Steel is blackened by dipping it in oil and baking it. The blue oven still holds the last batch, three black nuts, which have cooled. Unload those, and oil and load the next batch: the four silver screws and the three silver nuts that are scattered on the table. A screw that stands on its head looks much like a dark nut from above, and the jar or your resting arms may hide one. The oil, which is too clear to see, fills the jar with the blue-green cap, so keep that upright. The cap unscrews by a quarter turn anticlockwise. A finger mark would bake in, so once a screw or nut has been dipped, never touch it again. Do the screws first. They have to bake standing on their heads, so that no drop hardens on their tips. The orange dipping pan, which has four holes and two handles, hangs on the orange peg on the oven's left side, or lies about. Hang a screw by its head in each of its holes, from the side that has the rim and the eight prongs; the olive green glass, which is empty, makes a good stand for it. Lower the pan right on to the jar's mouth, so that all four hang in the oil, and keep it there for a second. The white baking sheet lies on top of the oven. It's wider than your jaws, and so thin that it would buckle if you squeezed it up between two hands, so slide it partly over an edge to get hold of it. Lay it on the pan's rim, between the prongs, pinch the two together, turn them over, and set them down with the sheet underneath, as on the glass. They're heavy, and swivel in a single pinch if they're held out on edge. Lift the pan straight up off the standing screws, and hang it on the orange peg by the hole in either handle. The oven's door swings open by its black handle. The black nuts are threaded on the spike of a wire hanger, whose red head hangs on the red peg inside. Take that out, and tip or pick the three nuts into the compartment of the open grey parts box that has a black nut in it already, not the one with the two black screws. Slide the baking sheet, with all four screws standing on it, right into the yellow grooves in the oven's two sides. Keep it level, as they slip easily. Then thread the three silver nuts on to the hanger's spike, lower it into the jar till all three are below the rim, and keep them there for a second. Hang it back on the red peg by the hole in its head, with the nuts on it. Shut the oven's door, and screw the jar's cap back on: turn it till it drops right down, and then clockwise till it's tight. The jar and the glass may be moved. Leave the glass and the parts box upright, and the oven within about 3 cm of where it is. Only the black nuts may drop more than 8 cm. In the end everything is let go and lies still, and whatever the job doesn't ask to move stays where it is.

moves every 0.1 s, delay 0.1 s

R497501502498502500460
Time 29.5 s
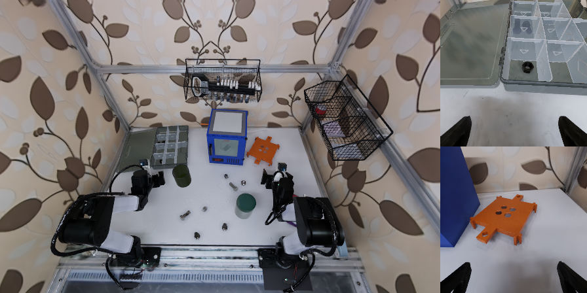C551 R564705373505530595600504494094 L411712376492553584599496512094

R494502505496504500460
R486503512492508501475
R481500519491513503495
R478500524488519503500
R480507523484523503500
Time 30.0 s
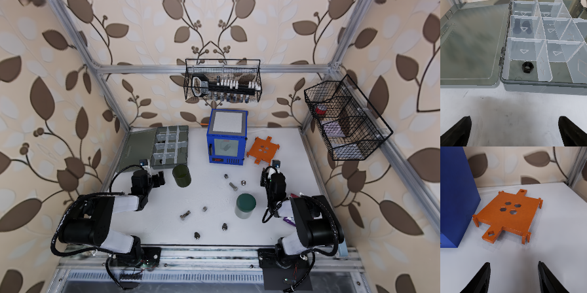C551 R555705378510537592599503488051 L411712376492553584599496512094

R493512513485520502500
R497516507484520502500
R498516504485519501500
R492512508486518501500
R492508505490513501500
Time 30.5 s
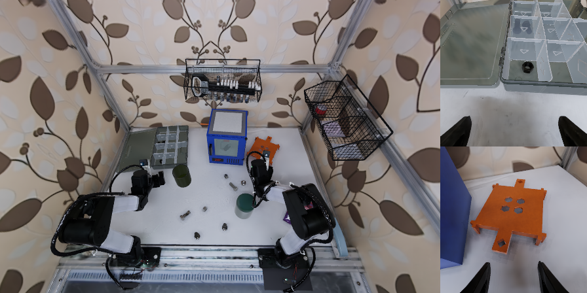C551 R549708385525551582595502470051 L411712376492553584599496512094

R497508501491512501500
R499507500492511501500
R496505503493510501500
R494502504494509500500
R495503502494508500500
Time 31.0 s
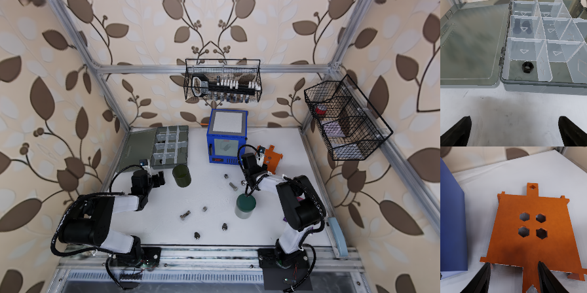C551 R546710388533560573591500459051 L411712376492553584599496512094

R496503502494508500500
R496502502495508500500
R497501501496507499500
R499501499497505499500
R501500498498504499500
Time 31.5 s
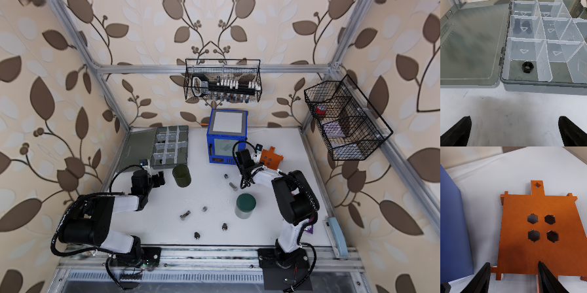C551 R544711389537564568589498454051 L411712376492553584599496512094

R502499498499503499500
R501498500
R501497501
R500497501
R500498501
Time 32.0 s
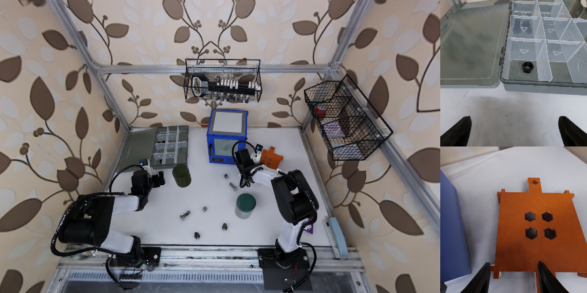C551 R544711389539564566587498452051 L411712376492553584599496512094

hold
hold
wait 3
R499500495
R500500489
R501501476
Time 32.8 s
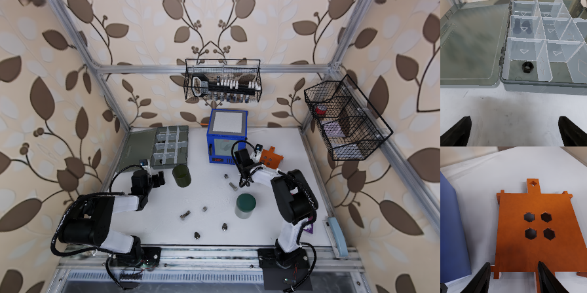C551 R544711389539564566587497451051 L411712376492553584599496512094

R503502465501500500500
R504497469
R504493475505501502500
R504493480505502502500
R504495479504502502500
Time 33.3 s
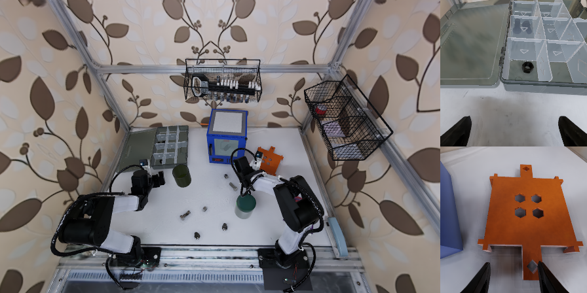C551 R544713378539564566588495452051 L411712376492553584599496512094

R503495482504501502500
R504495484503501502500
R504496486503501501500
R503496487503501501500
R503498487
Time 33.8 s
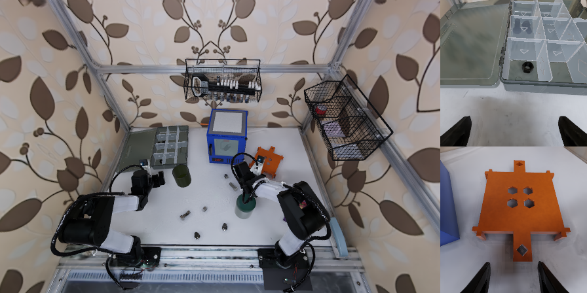C551 R544712373539564567587497452051 L411712376492553584599496512094

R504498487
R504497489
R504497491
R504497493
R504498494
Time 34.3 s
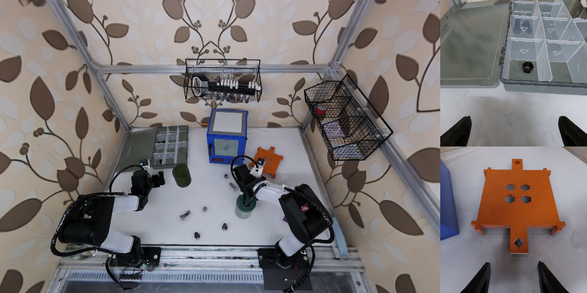C551 R544712370539563567587498451051 L411712376492553584599496512094

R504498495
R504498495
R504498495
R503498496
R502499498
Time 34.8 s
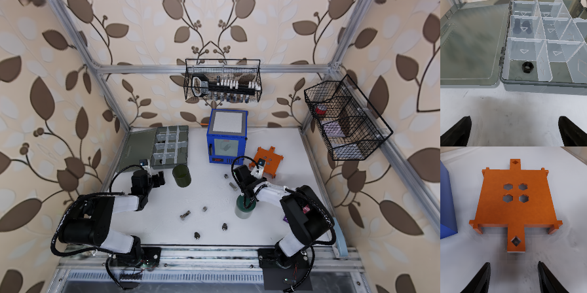C551 R545712369539563567587498451051 L411712376492553584599496512094

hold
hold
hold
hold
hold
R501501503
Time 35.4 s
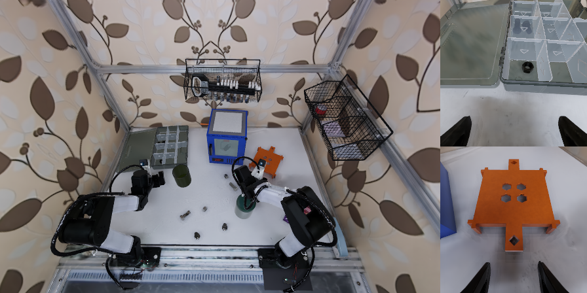C551 R545712369539563567587498451051 L411712376492553584599496512094

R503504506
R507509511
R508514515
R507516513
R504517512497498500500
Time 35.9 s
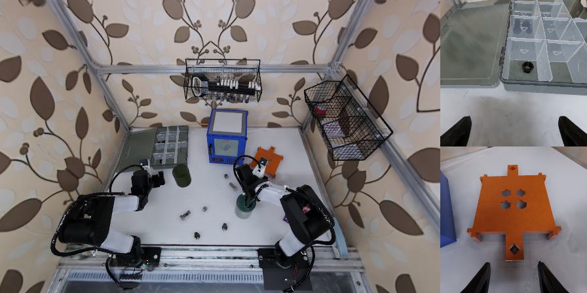C551 R547712372540561569586500449051 L411712376492553584599496512094

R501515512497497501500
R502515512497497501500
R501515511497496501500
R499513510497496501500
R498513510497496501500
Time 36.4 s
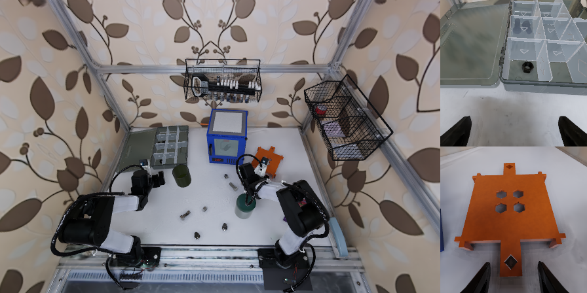C551 R549715375541561568586500449051 L411712376492553584599496512094

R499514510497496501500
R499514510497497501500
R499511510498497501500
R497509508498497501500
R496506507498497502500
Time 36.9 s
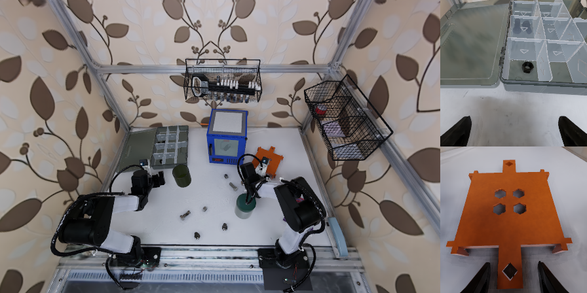C551 R551718377541561568586499449051 L411712376492553584599496512094

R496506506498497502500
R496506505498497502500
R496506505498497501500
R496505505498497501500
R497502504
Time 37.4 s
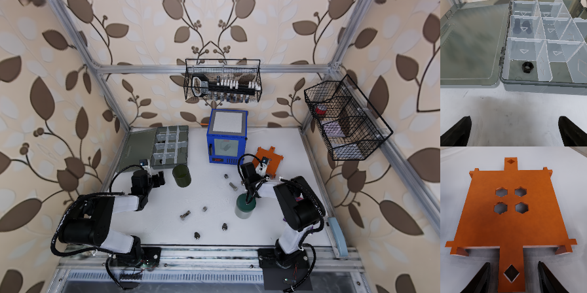C551 R550719377540562568587499450051 L411712376492553584599496512094

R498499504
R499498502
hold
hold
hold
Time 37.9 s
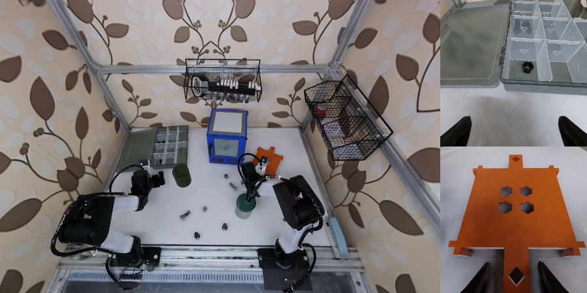C551 R550719378538563568588500452051 L411712376492553584599496512094

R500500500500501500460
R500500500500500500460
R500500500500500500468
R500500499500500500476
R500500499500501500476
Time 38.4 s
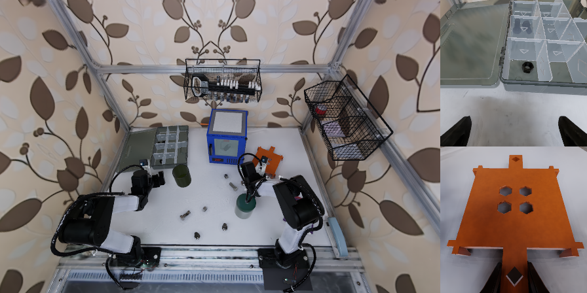C551 R549719378538563568588500452026 L411712376492553584599496512094

R500500499500501500476
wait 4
R502497498 L503494500501502501461
R504494497 L506489499503504501461
R506485494 L513474498506510502479
R508476491500500501490 L520461497509516504500
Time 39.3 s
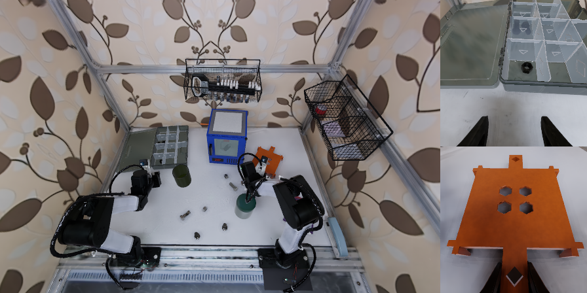C551 R550719378538564567587499451026 L412710376494551586599496510056

R510464488499500505490 L527455496511521505500
R511454489499499509490 L532457495511524506500
R510450489498499514490 L534469494510525507500
R506449490497498518490 L534476494509525507500
R502462490497497516490 L528484495507521506500
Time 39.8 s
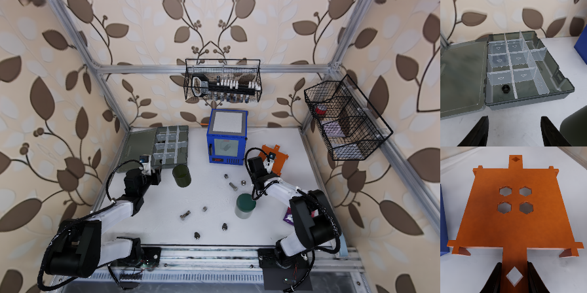C551 R554706374533568565587506450026 L420694375511538592599500488056

R498466484495496517490 L527484495508520506500
R495467479494495518490 L527482495510520505500
R494465480495496518490 L526481496511519505500
R492459479497496519490 L526477496513519504500
R489459475497496519490 L526474497514519504500
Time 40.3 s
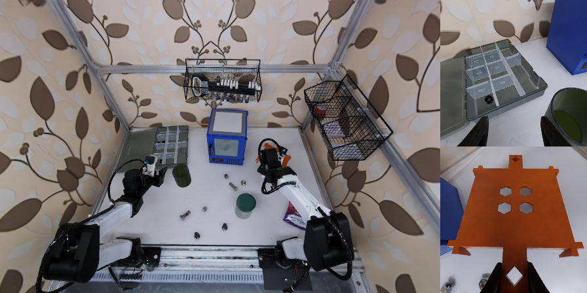C551 R555692369517578561584520450026 L428691373529533590594507467056

R488461473497496519490 L526473496514519504500
R485460470497496520490 L526472496515520504500
R483460469497496520490 L527470496515520504500
R482462468497496520490 L527469497516520504500
R479463468496496520490 L527467498516520504500
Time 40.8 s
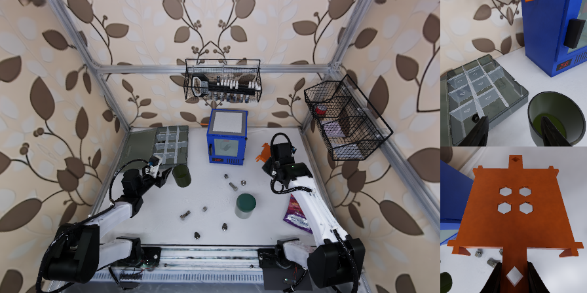C551 R552676358498583556578537449026 L436686370548526584583515447056

R477464467496496521490 L527465499517520504500
R476466469496496520490 L526465500517520503500
R473466469496496522490 L528465498517521503500
R470465470495496523490 L530466497517522504500
R472470475496496520490 L527468497516520503500
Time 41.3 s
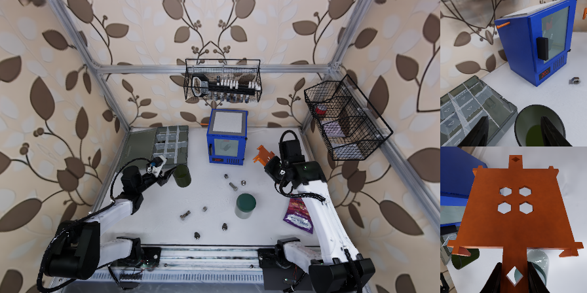C551 R545665348479584550568549446026 L444680369565518574569525433056

R467469477495496522490 L528467496517521504500
R463469479494496524490 L530467495517523504500
R467474484496495520490 L525471495515519503500
R463475488494495522490 L526473494515520504500
R459477491492495523490 L528476493515522504500
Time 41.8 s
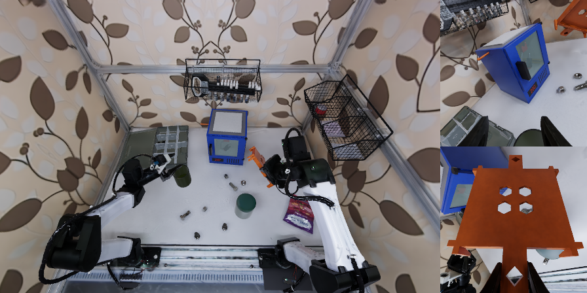C551 R537656343463581545557558442026 L452672368579511561554537424056

R452473495491494527490 L532479493517525505500
R449471498491493529490 L534485491517527505500
R449470501490493530490 L534495489517528505500
R448469504490493531490 L533500489518528505500
R449468506492492531490 L523497491515520503500
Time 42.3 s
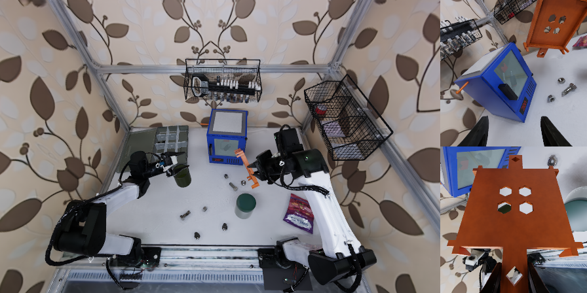C551 R522650343440574530540561431026 L464671366594509534525552418056

R451467507493492531490 L513493493512513502500
R462469504497492525490 L506490494509507500500
R465469503498491524490 L505490497506505500500
R469469502499491523490 L504491498504504500500
R469470501499490522490 L504492499504503499500
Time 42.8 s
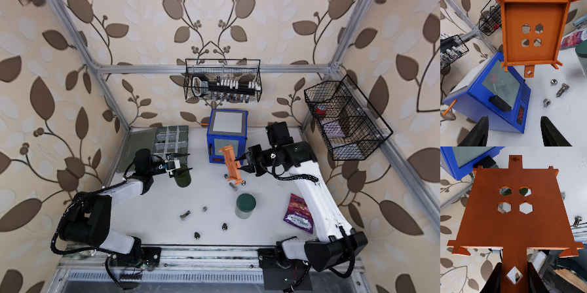C551 R512646347424561522526559424026 L466670365596508526517559421056

R474472500500490519490 L503494500502502499500
R477473498501490518490 L502498499
R479473497502490517490
R480474496502490516490
R481476496502490516490
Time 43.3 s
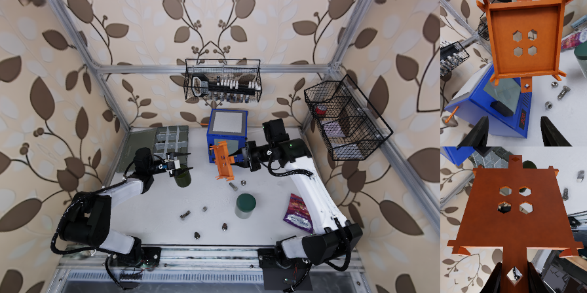C551 R507643349416552517520558421026 L467669364597506524515561422056

R481477496502490515490
R482476495502490516490
R484478494502490514490
R486481493503491512490
R489484492504491510490
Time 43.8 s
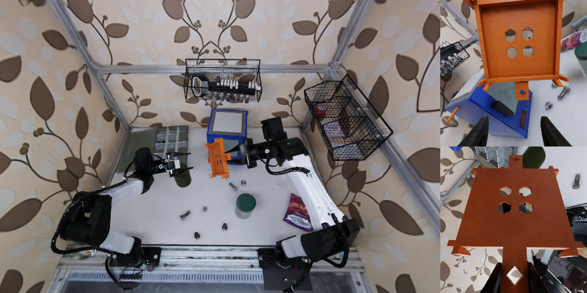C551 R504640351412545514516557419026 L467669364597506524516560422056

R490485492504492508490
R491486491504492508490
R491487491504492507490
R493488492504493507490
R495491493503494505490
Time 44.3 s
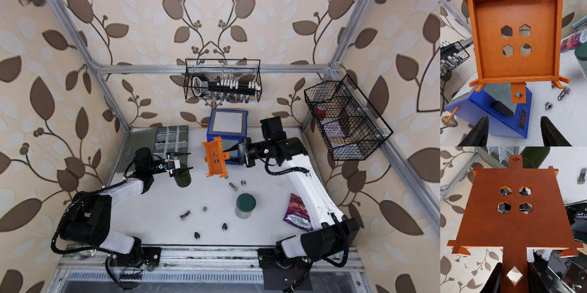C551 R502638350409541511516559421026 L467669364597506524516560422056

R497494495502496504490
R499497496501497502490
R500500497
R501501498
R501502499
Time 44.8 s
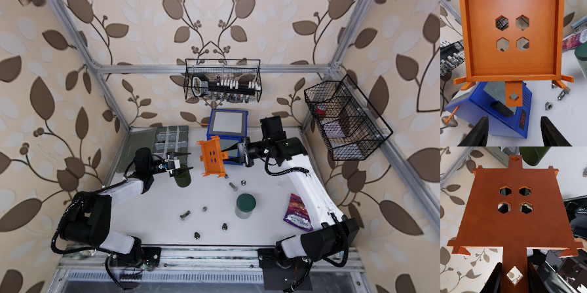C551 R501636349407537508517561423026 L467669364597506524516560422056

hold
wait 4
L503501502
L507501504
L515502507500500499500
L519501509500500498500
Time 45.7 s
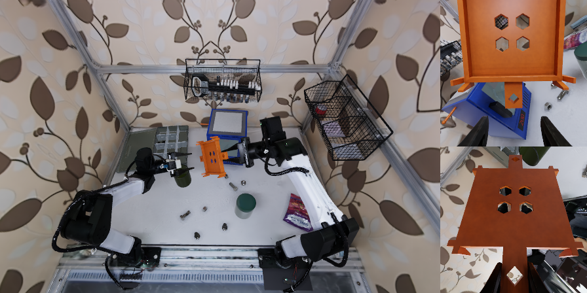C551 R501636349407537508518561423026 L469670365597507523515560421056

L515500508
L513497507
L510495507502498498500
L511495506502499498500
L508497506
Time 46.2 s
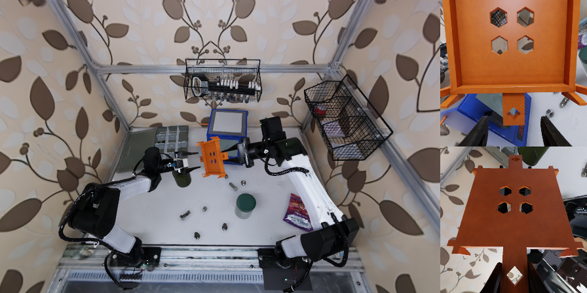C551 R501636349407537508518561422026 L476671366597505522514559420056

L507497505
L507496505
L508496504
L508497504
L505497504
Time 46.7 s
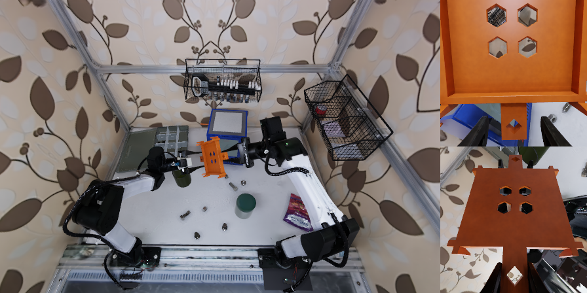C551 R501636348407537508518561423026 L479671367598505522515559421056

L502497504
L500497503
L500498502
L500498502
L500498501
L500498501
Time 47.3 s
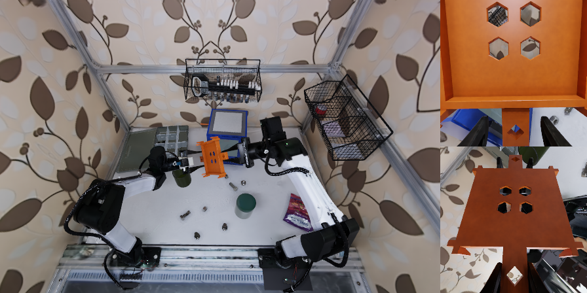C551 R501636348407537508518561423026 L480671368597505522515559421056

hold
hold
hold
hold
L500500500500500500460
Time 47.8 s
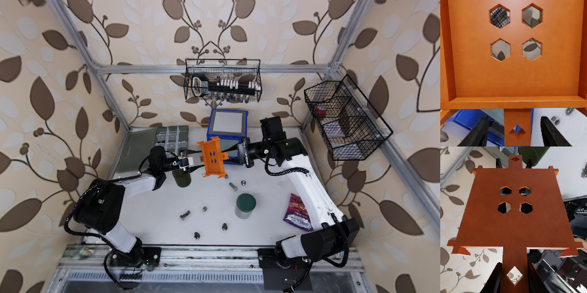C551 R501636349408537508518561423026 L480670368597504523516559421056

L500500500500500500460
L500500500500500500464
L500500500500500500475
L500500500501500500475
L500500500501500500475
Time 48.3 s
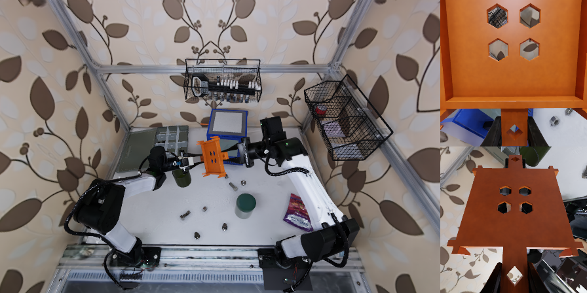C551 R501636349408537509518561423026 L480670368597504522516559421026

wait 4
R500500500499500500520
R500500500499500500521
R500500500499500500518
L500498499
L500497499
L500497499
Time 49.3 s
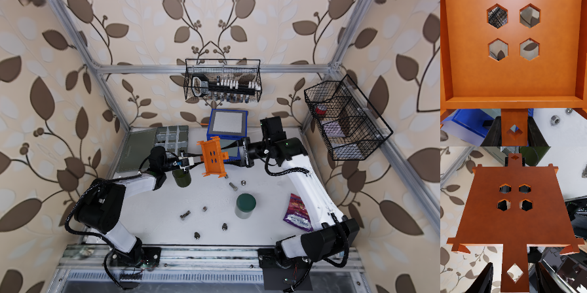C551 R501636349408537509517561423045 L480671369597505523516560421026

L500497499
R500499500 L500498499
R501499500 L499497500
R507496499 L499498500
R512494499 L499498500
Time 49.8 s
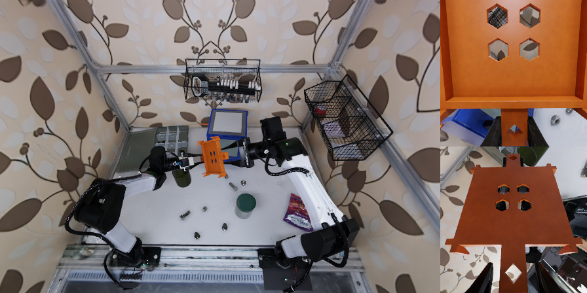C551 R501636348408538508518560422045 L480671369597505523516560421026

R519494498503499499500 L499498500
R524496498503498498500 L500498500
R522509497506496494500 L499498499499499500490
R518521497508494491500 L498499499
R513537496510491486500 L494501498495496502490
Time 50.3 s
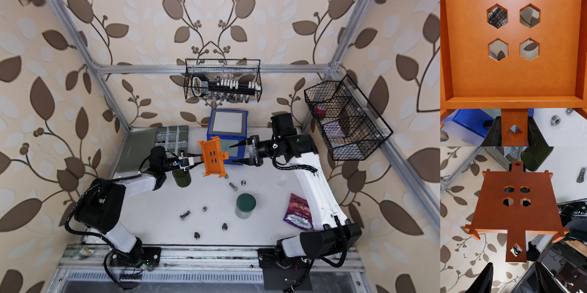C551 R509633348409540511519564425045 L480671369597505523516560421026

R511546498513490482500 L490503496492493503490
R511554500514489479500 L484508493486488506490
R512559501514488477500 L480516491481485509490
R511559504515487476500 L477524491476483511490
R508558506515485476500 L475529492474482512490
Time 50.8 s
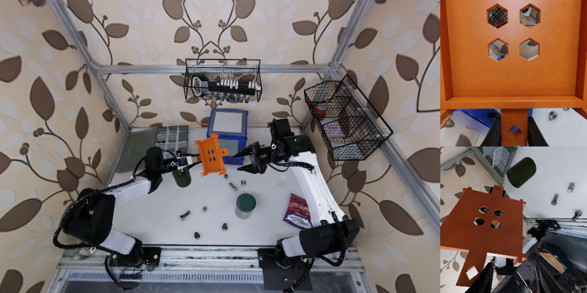C551 R512646346416554508539570440045 L477668367594510532522556420026

R505557508514483476500 L473534491472481512490
R504556510514482476500 L472537491471480512490
R504556511513482476500 L471537490470479512490
R504555510513481477500 L471536489471479512490
R505553510513480477500 L471533488471480512490
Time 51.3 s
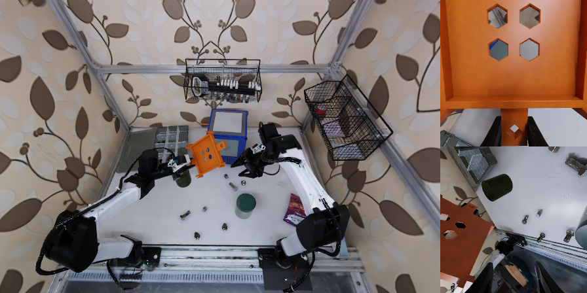C551 R512664348432573502568564464045 L467674363581534548536536414026

R505551510513480478500 L471529488473480512490
R506550509512479478500 L471523489474480512490
R507549509512479478500 L471517489476480511490
R508548508511478478500 L473515488477481511490
R508547507511478478500 L473515486477481510490
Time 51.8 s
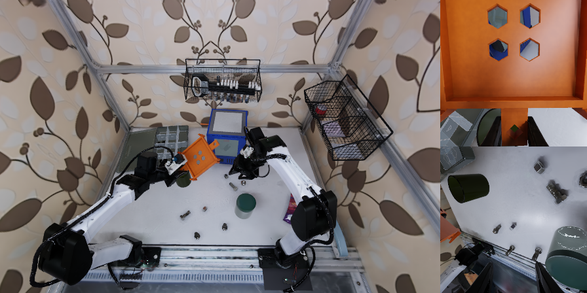C551 R512679350449586499586550491045 L457681360562559552554517417026

R509546506510477479500 L473516485477481511490
R510545505509477479500 L473516484477481511490
R511544505508476479500 L473515484477481511490
R511543504507476479500 L473517484477481511490
R509541507507475479500 L473519484476481511490
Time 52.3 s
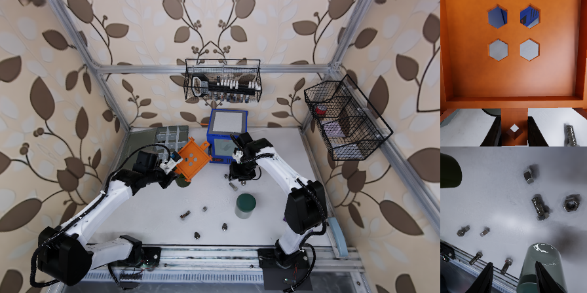C551 R513692351468595498592532521045 L448684357542577547570506429026

R507539510506475479500 L472521483475481511490
R504536515505476479500 L473519483476482511490
R502530519505478481500 L475517483478484510490
R501522520505481484500 L477514484481486509490
R503518516503484486500 L482511487486490507490
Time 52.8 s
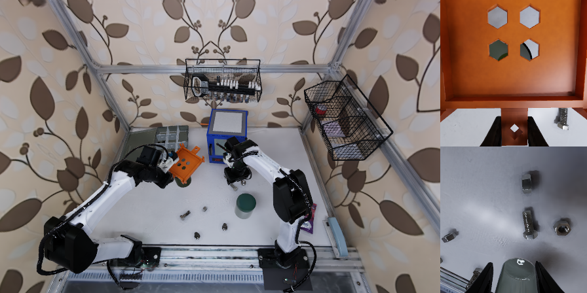C551 R512702355485599497588515545045 L442689354526590535581499442026

R504516512502487488500 L487508490490494505490
R505515508501489489500 L491506492493496504490
R505515505500491489500 L493504494495498503490
R504514504499492490500 L494504495496498503490
R504514504499492490500 L495503495496499502490
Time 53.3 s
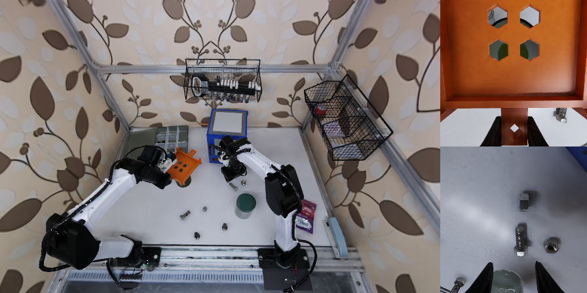C551 R511706361493600500582506557045 L439690352521593530585498447026

R505514503499492490500 L495503496496499502490
R506513501498493490500 L497502497497499501490
R506511498498495491500 L498501498
R507509497498497492500
R508508495498498493500
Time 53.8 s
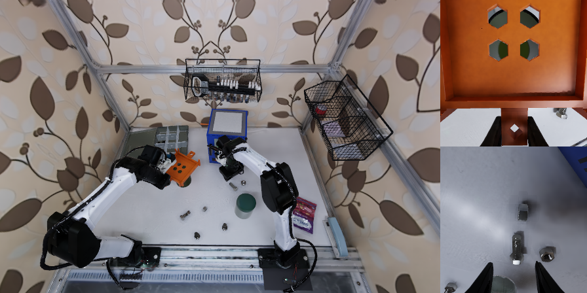C551 R510708363497600501579502562045 L438691351519594527585498448026

R508508496498498494500
R508508496498498494500
R507508496498498494500
R505507496498499496500
R503504497498499497500
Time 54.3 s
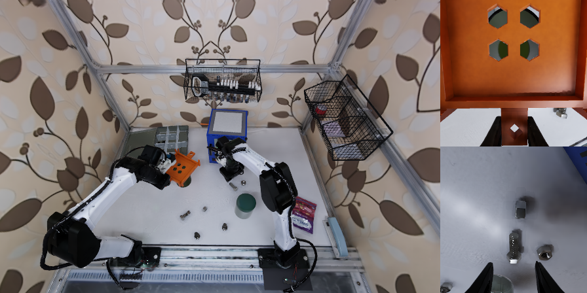C551 R511709362501600500578499563045 L438691351519594527585497448026

R502501498
hold
hold
hold
hold
